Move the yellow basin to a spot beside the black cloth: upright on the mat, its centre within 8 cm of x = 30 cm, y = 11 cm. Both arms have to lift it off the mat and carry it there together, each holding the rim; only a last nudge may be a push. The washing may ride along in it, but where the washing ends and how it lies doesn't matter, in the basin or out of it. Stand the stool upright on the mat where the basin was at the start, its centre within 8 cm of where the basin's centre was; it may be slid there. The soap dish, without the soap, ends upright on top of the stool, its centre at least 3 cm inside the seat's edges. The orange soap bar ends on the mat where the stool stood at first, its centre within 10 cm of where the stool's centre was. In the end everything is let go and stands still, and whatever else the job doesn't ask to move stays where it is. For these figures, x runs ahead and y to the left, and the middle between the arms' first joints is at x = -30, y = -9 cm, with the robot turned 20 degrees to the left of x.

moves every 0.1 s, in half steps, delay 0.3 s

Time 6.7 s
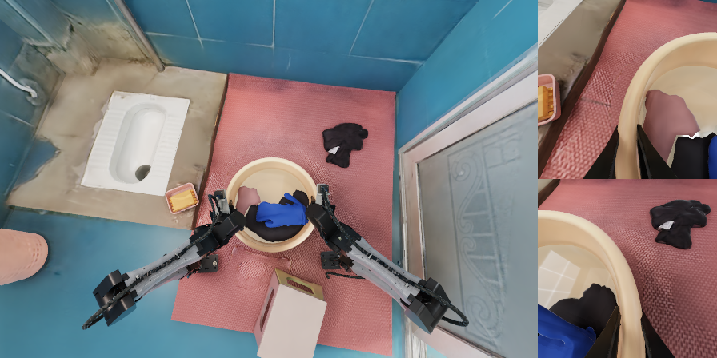C575 R547721290493568573600506504024 L460718285495566575599494511021

R503484501502492489490 L490494497500506511490
R503484501502492489490 L490494497500506511490
R503484501502492489490 L490494497500506511490
R503484501502492489490 L492494497500506511490
R503484501502492489490 L492494497500506511490
R503474501502492489490 L492482497500506511490
R503462501502492489490 L491470499500506511490
R503450501503492490490 L491460499500506511490
R503446503503492490490 L491454499500506511490
R504438505503492490490 L492446501500506511490
R503428507505492490490 L493438503500506511490
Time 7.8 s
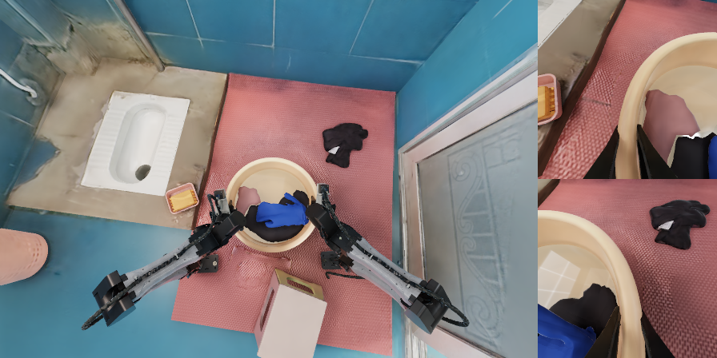C575 R547719290493569572600506504024 L460716285495567574599494511021

R502424527505492490490 L492434524502506510490
R502424549506492489490 L491434544502506510490
R500444573506492489490 L490454570502506510490
R499464586505492490490 L492476585502506510490
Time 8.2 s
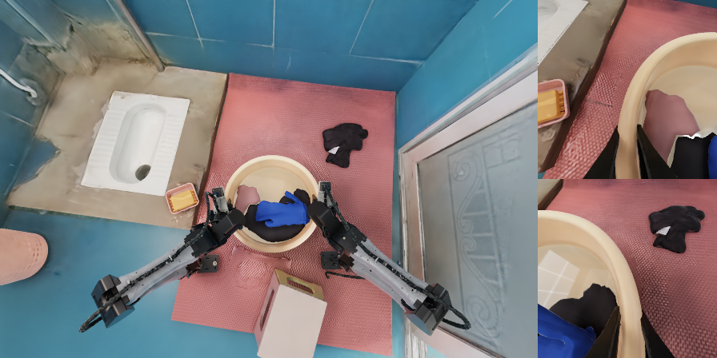C575 R547712291493570571600506504024 L460709286495567574599495511021

R500476590506492489490 L492490586502508510490
R500474596508492488490 L495488592506508510490
R501466603514492491490 L494478601511508511490
R501460604515492490490 L494472603512508510490
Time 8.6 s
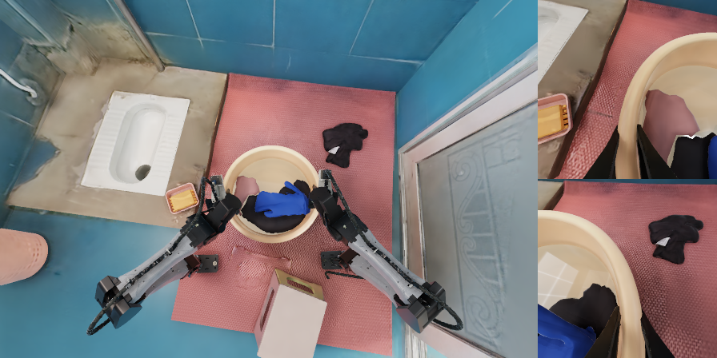C575 R546708300493571570600506504024 L460705295495569572599495511021

R501458609518492491490 L494468607515508511490
R501456613518492491490 L493468610515506511490
R501454613520492490490 L492468608515506511490
R499452616520492490490 L491468611515508511490
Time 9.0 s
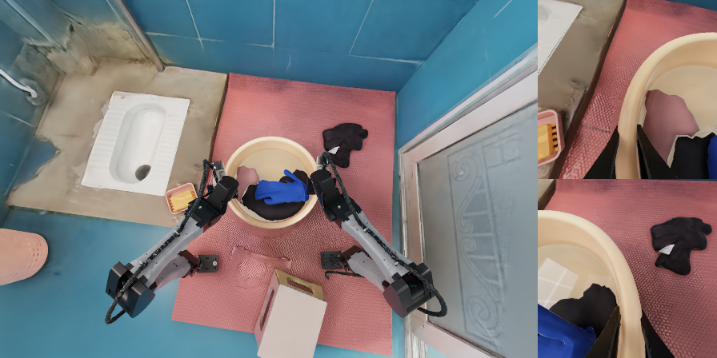C575 R546710312493574567600506503024 L460707307496572569599495512021

R500450618522492490490 L492466612518508513490
R500448618522492491490 L492464612518508513490
R501446620522492491490 L493462616520508512490
R500444622524492491490 L492460619520508512490
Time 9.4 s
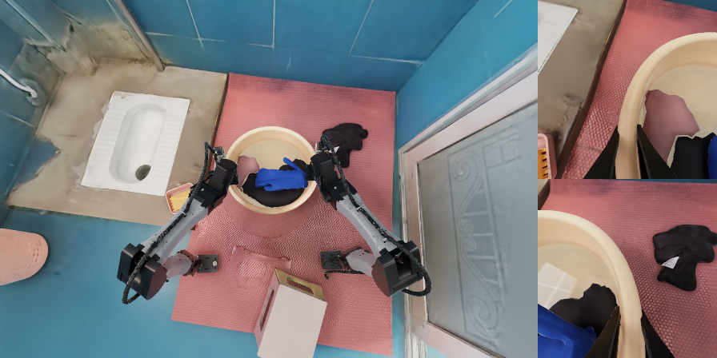C575 R546712325493575566600506503024 L459709320495573568599495512021

R499442620524492491490 L491460617520508512490
R500442622524492491490 L491460617520508512490
R500440622524492491490 L494460618520508512490
R500442618524492491490 L494460614520508512490
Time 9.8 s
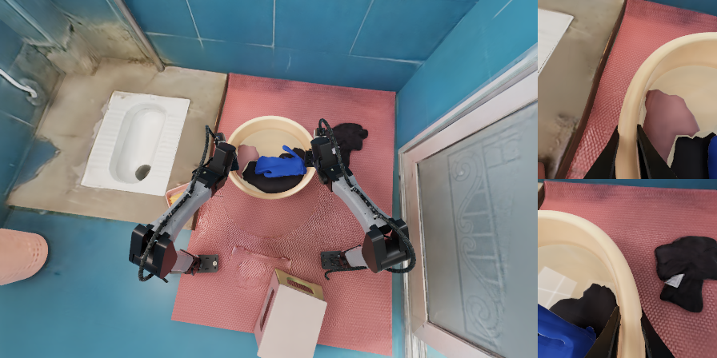C575 R545713339493576565600506503023 L459710334495574567599495512021

R500442618522492491490 L494462614520508512490
R500442618522492491490 L492462614519508510490
R499440616522492491490 L492462612519508510490
R499440616522494491490 L492460614520508512490
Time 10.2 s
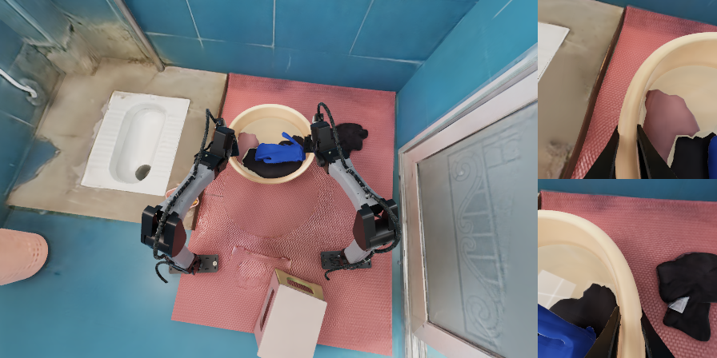C575 R545714354493575565600506503023 L458710349495573568599495512021

R501440615522494491490 L494458614520508512490
R501438613522494491490 L494458612520508512490
R502442611522494491490 L495460611520508512490
R503446608522494491490 L496464607518508513490
